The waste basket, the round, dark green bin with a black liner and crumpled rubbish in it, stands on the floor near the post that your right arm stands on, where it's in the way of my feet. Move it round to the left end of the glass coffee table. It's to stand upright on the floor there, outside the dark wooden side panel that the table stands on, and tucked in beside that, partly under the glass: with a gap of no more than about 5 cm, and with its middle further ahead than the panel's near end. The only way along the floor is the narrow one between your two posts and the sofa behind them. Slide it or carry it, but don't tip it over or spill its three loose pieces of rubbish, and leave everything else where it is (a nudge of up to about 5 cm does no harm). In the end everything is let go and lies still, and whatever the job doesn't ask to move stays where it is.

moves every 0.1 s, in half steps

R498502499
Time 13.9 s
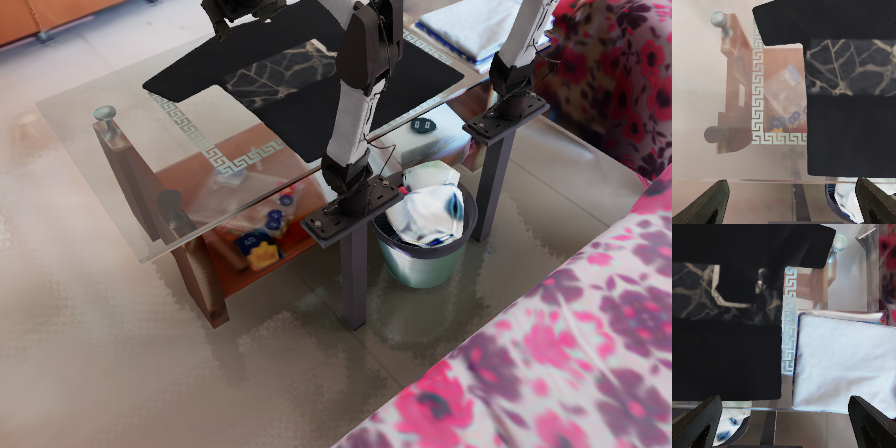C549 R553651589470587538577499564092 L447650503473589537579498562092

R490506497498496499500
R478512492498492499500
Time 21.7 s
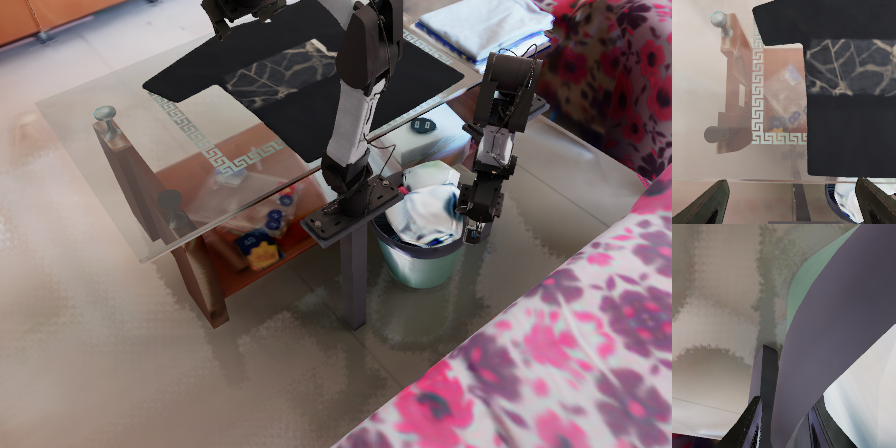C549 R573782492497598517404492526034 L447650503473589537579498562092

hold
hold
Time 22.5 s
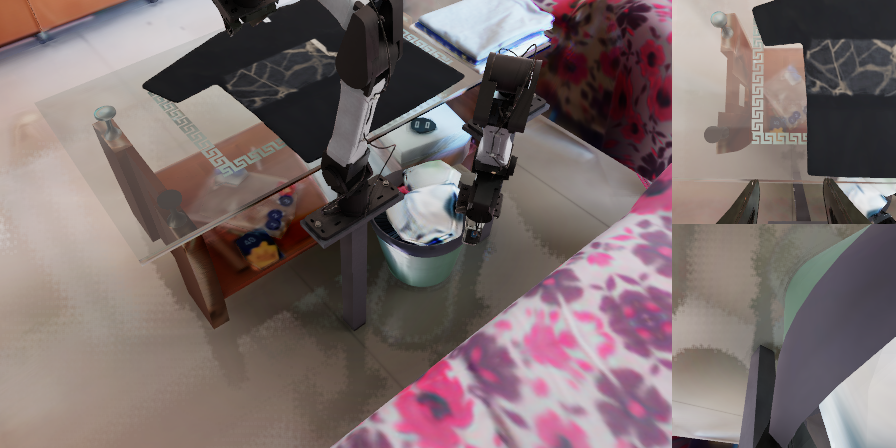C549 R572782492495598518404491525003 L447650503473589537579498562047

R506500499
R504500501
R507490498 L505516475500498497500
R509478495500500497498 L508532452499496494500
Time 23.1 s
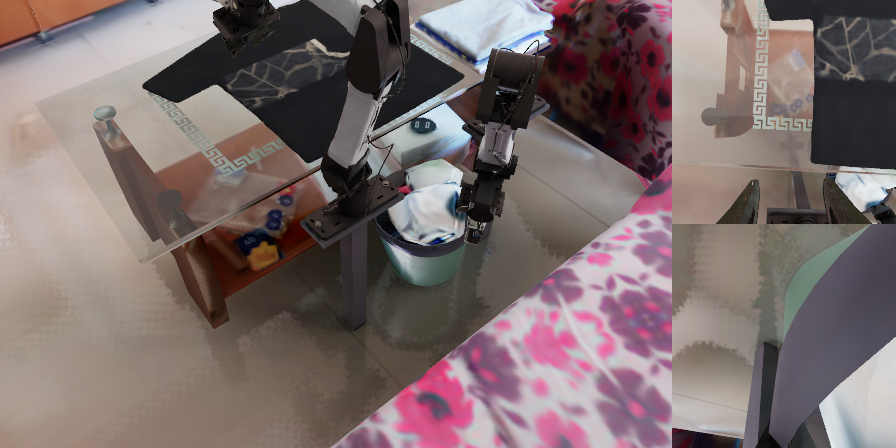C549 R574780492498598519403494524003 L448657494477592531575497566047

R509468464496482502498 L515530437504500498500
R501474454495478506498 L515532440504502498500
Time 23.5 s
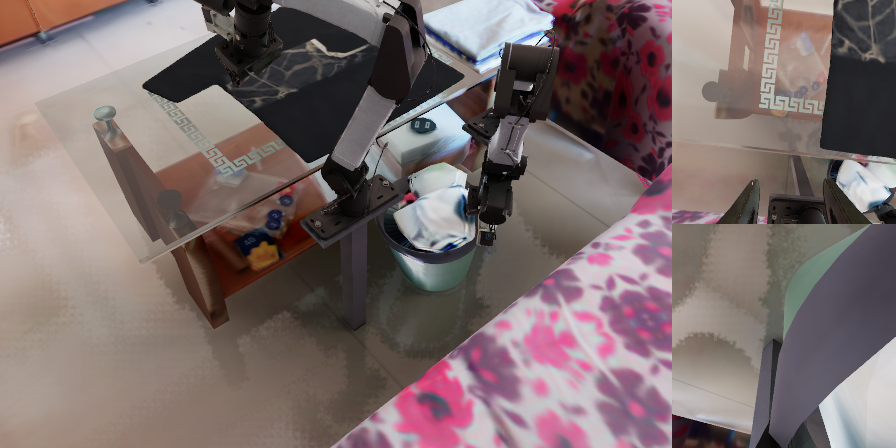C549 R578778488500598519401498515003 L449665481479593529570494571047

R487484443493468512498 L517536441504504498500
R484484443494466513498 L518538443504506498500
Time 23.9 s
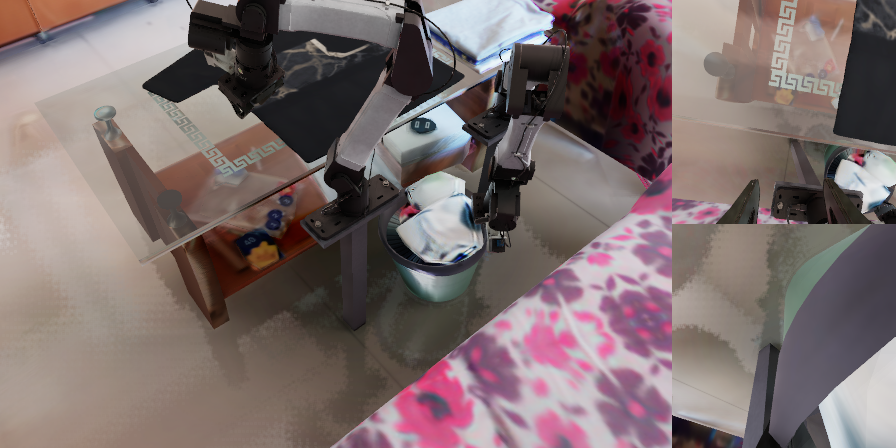C549 R580778483498598519400498501003 L451673469482594528566491574047

R481486438493464512498 L517538444504508498500
R481486438493464512498 L516538446504508498500
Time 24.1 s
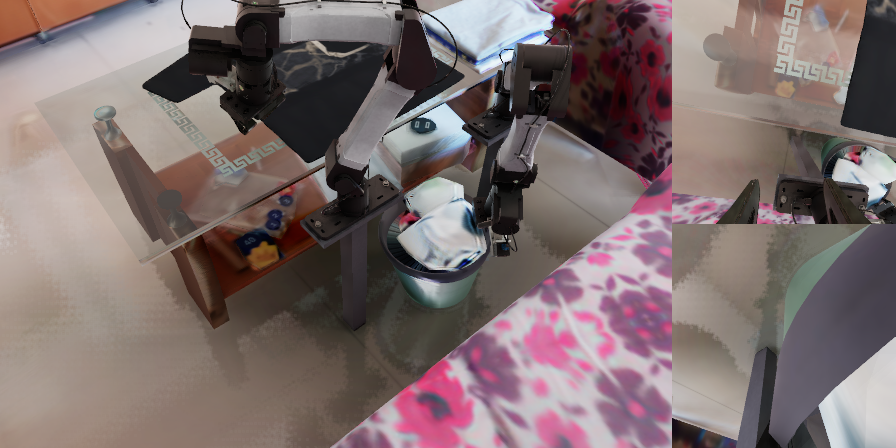C549 R580778480497598518400498494003 L452677463484595527565489576047

R480486440493462512498 L516538446503508500500
R478486441493460512498 L515540443504508501500
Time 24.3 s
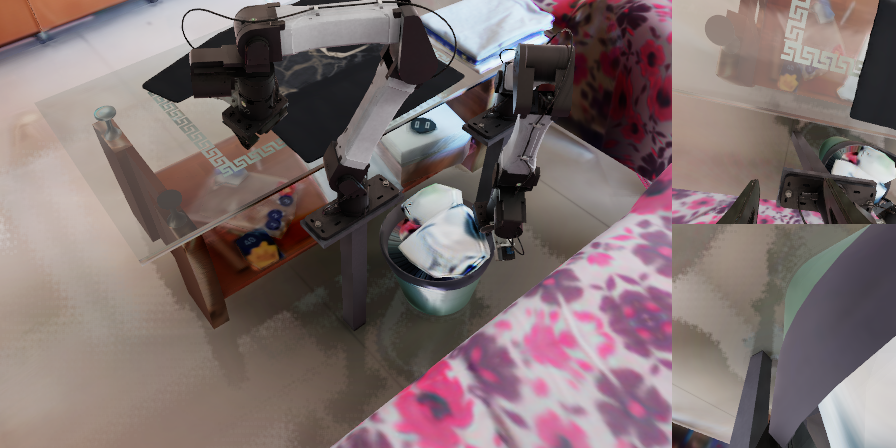C549 R580778477496599517401498487003 L454681457485595527563488577047

R477486443494460511498 L514542445504508498500
R475486441494460511498 L513544443504508498500
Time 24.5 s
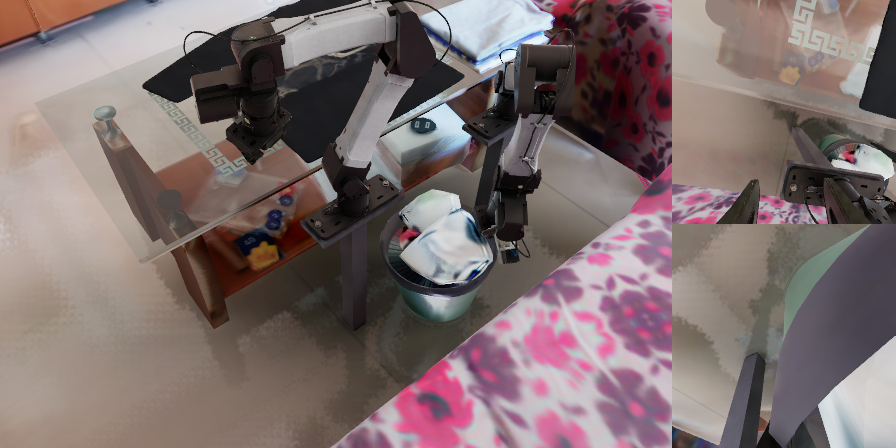C549 R579778475494599516402498479003 L456685452488596527561486578047

R474488440494460511498 L508546442503508500500
R472488439494460511498 L506546438502508501500
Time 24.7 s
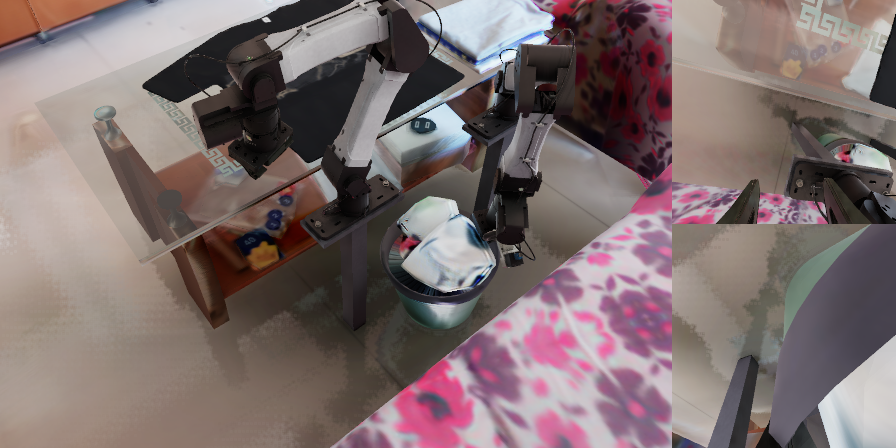C549 R579778471494599514404498471003 L457689447489595528560484578047

R467488439496460512498 L508546437502506501500
R461488443496462512498 L511548436500506500500
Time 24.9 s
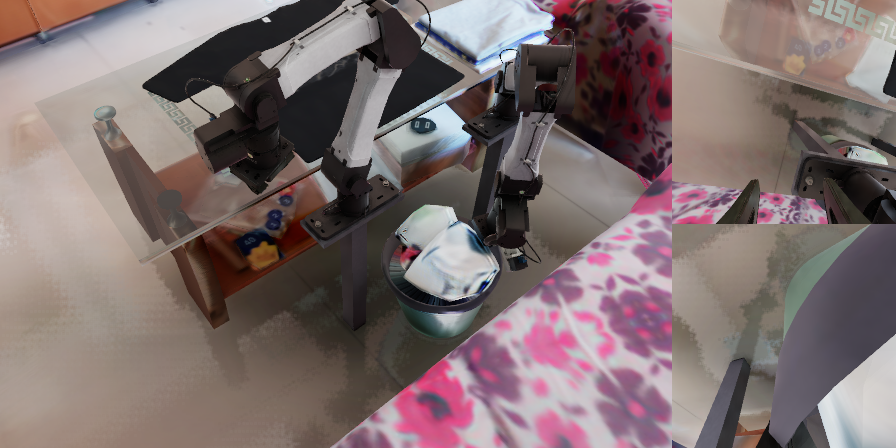C549 R578778468493599512407498463003 L457693441490595529559482579047

R457490445497462513498 L512548435498506499500
R449490446497462513498 L515550435497506497500
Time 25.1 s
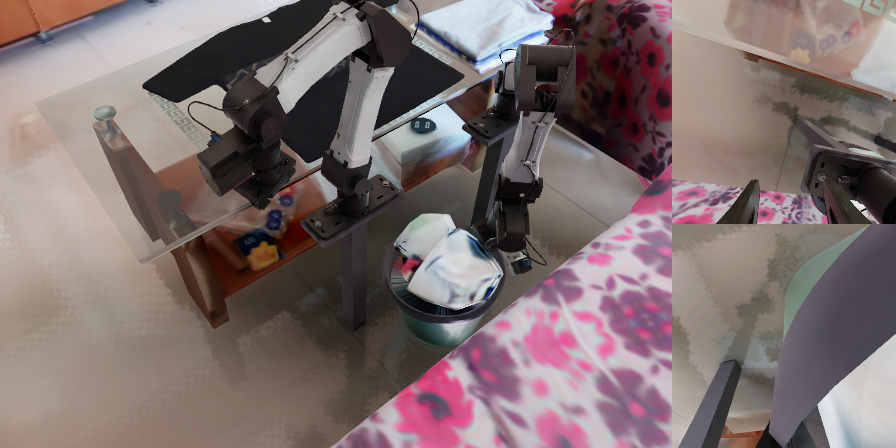C549 R577778464493599511411498455003 L458698436491595529558482580047

R437492444499464514498 L516550433498504496500
R431490442499464514498 L517550434498504496500
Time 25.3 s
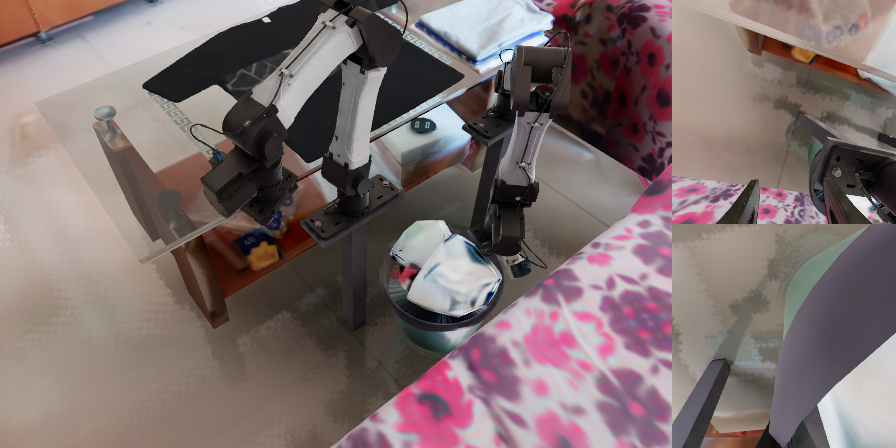C549 R574778461492599510414498449003 L459702430492596528557481580047

R426490439497466513498 L519552433498502496500
R422490437497466513498 L519554433498502496500
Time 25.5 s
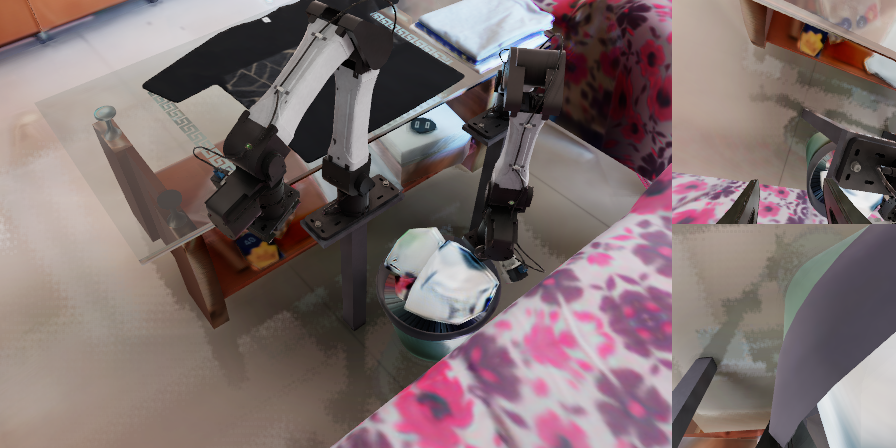C549 R570778458491599509418498443003 L461707424493596528555480581047

R419490434498468512498 L520554434499502494500
R419488434498472512498 L520552437499502494500
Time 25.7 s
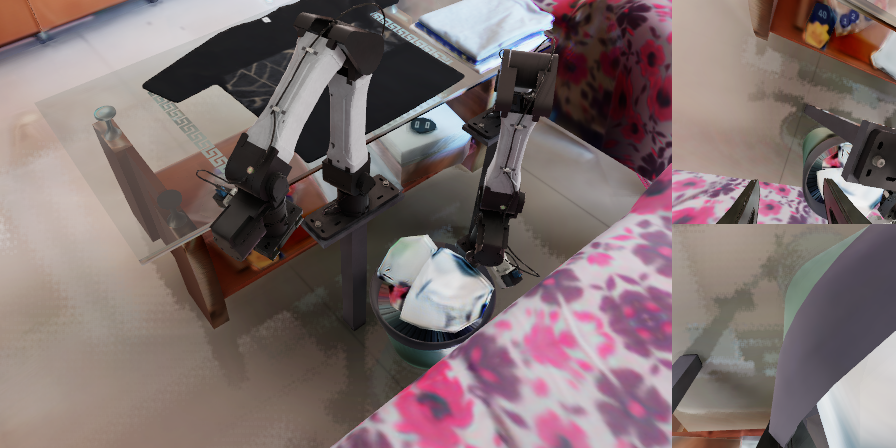C549 R565778454490599509421497438003 L462712419495596529554479582047

R419488434497476510498 L520552434498500496500
R420488437497478510498 L517550429497500497500
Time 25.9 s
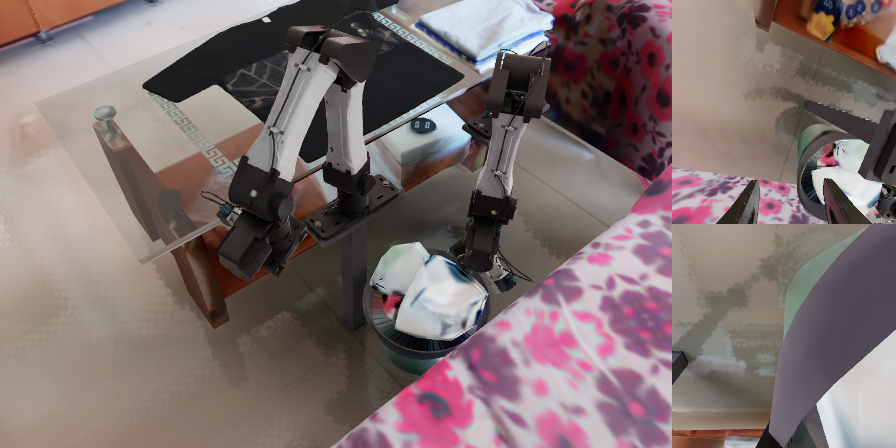C549 R560778450489599508424497435003 L464717415497596529552477582047

R418488439497482510498 L517548426497500497500
R418488439497484510498 L513546420494500498500
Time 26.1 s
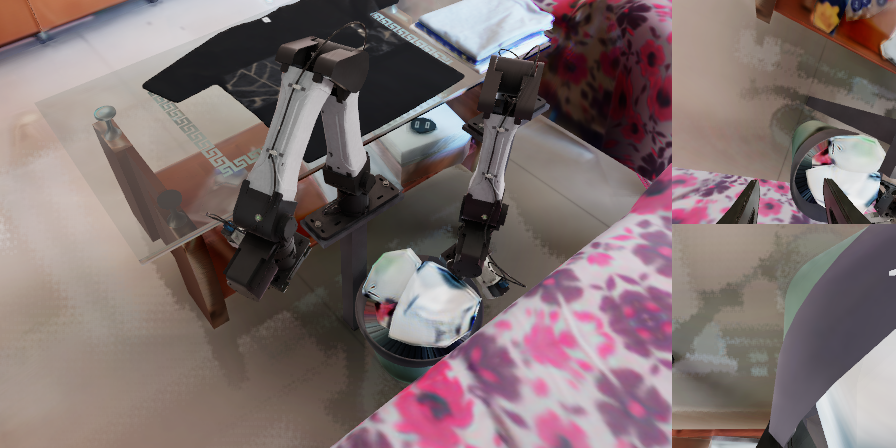C549 R556779446489599507426497433003 L466722410498595530551475582047

R420488440498488509498 L511542416493500499500
R420486440498490509498 L511544416494500498500
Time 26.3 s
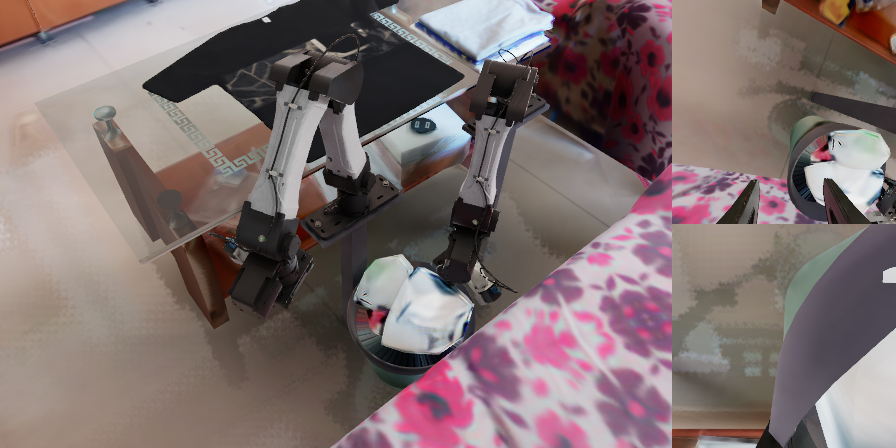C549 R551779442489599507427497432003 L467726405499595530549474583047

R419488442498494509498 L513546415494500498500
R417488443497496507498 L513548415494500498500
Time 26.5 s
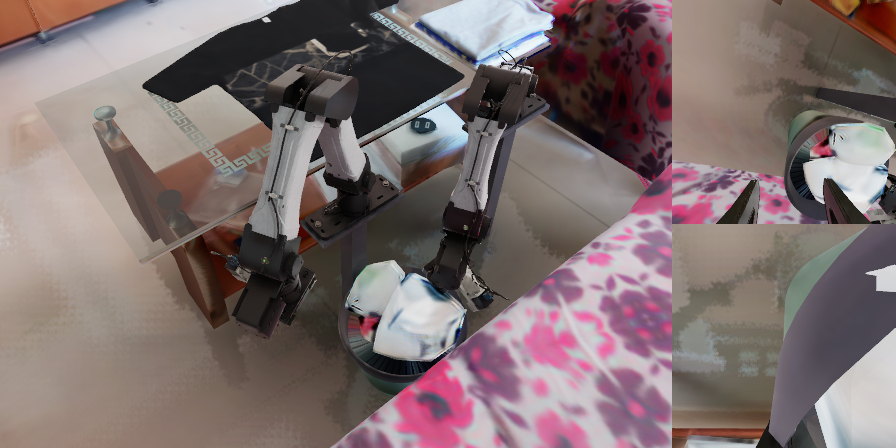C549 R546779438488599507428497431003 L468731399500595530548473584047

R418488446497498507498 L514548416494498498500
R417488450498500509498 L514548416494498498500
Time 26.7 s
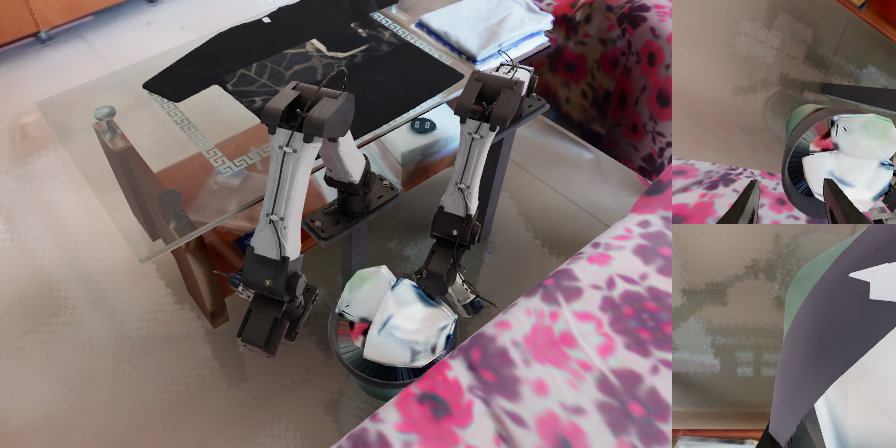C549 R540779435488599507427496432003 L470736394501595530547473584047

R417488450498502509498 L516548417494498498500
R419488454498506509498 L516548417494498498500
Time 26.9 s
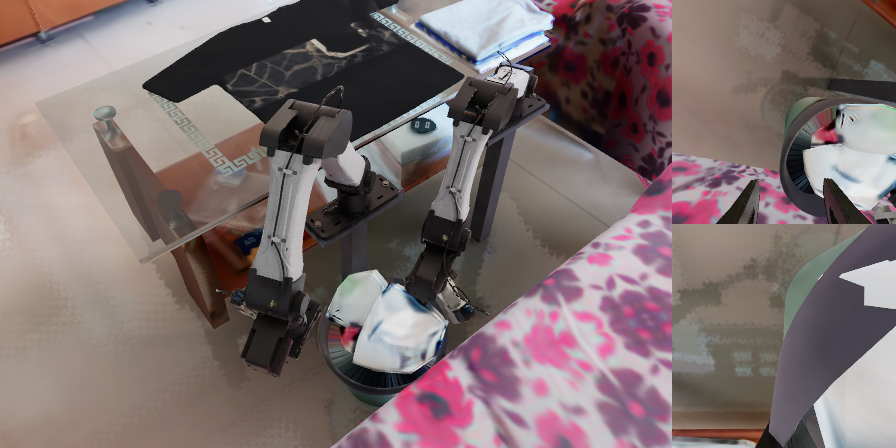C549 R535779431488599507426496433003 L471740388502595530545472585047

R423488461498506509498 L515544425494500498500
R431488467498506509498 L511538432493500499500
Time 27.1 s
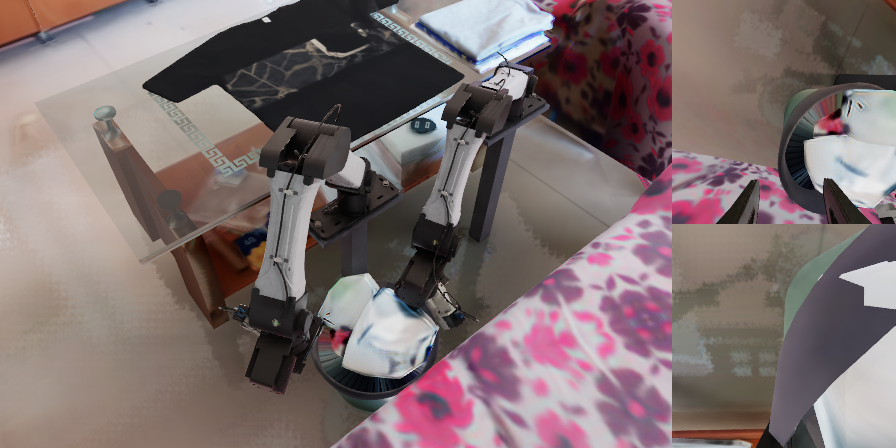C549 R531779429488599507425496435003 L472744384503595530544472585047

R439488474499506507498 L510530441493500499500
R446486477499506507498 L508522449494500501500
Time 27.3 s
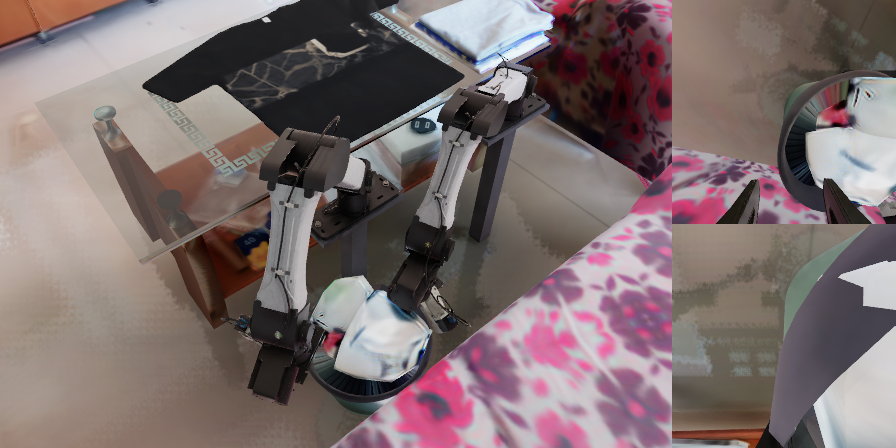C549 R528779427488599508424496436003 L473747381503595530543472586047

R451488481499506507498 L506516458
R454488483499506507498 L503510464
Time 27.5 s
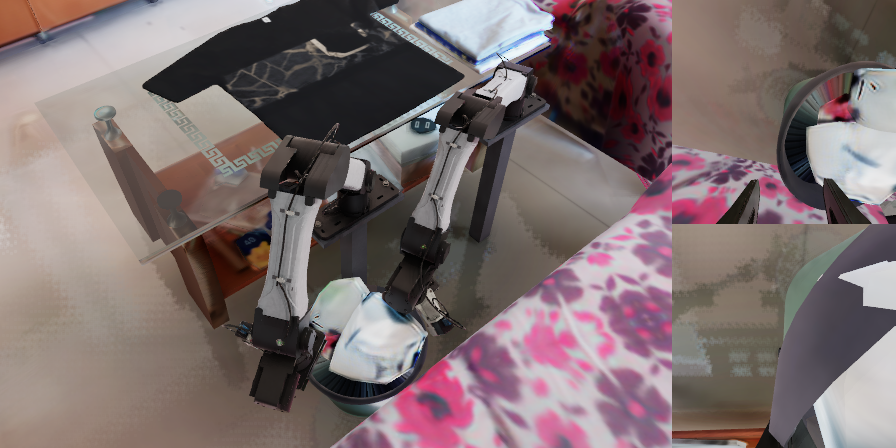C549 R526779426488599508423496436003 L473748379503595530543472586047

R457488486499506507498 L502508468
R458488489499506507498 L501506470
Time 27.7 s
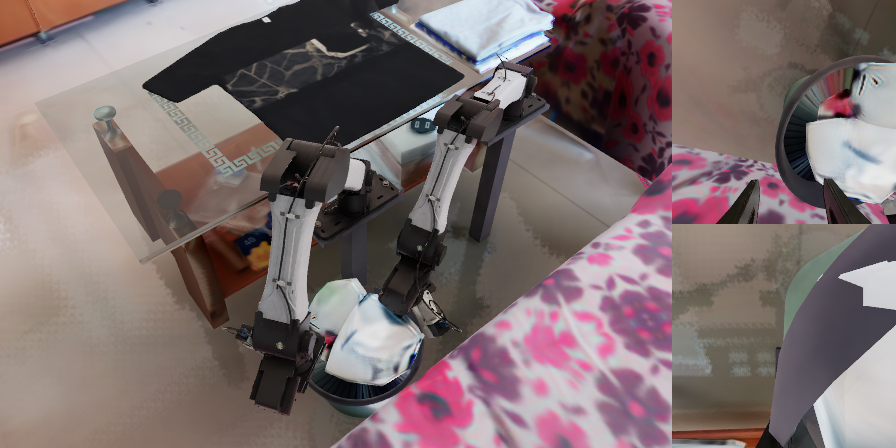C549 R524779425488599508422496437003 L473749378503595530543472586047

R459488490499506507498 L504506473
R459488490499508507498 L504506473494500501500
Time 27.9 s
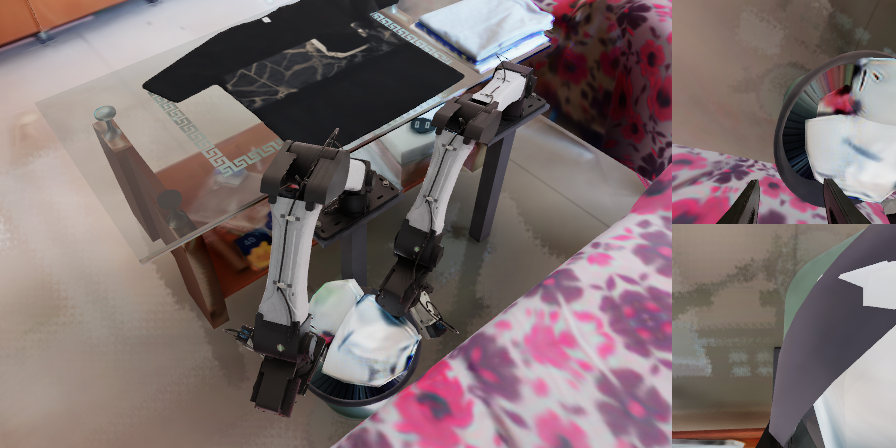C549 R523779424488599508422496438003 L474749378503595530543472586047

R459488490499508507498 L503506474
R465490492499506507498 L502504476
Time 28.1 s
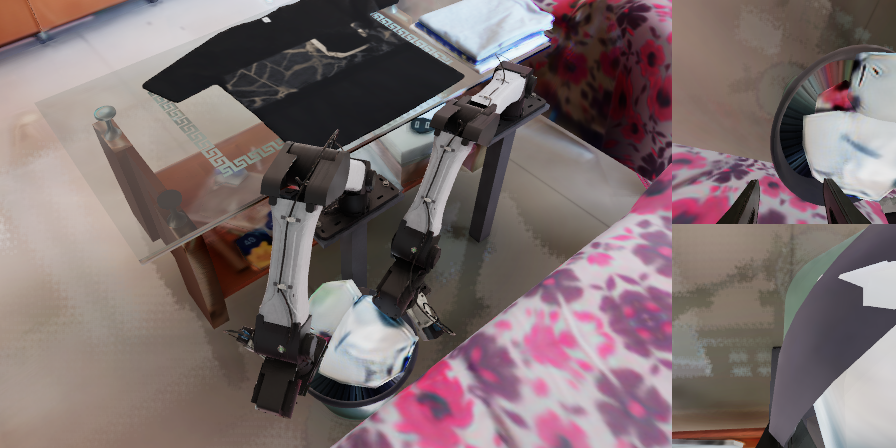C549 R521779424488599508421496439003 L474750377504595530543472586047

R471490494499504507498 L500504474
R476488498499504507498 L499502476
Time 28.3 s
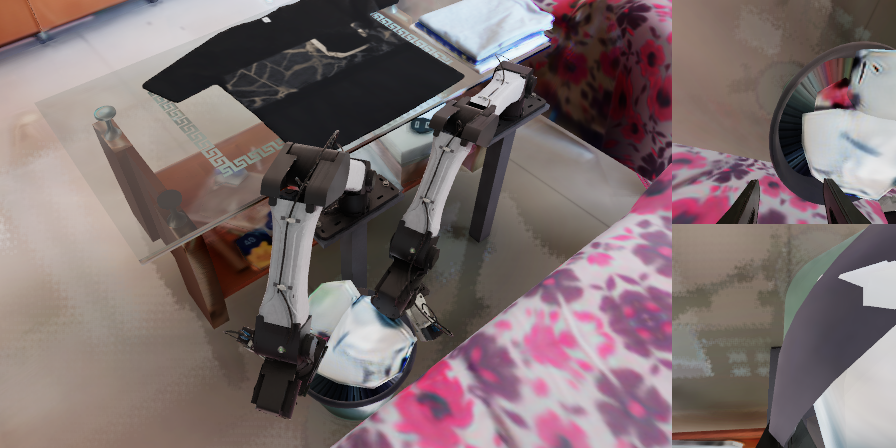C549 R521779423488599508421496439003 L474750377504595529543472586047

R478488498499504507498 L499502476
R478488498499504507498 L500502477
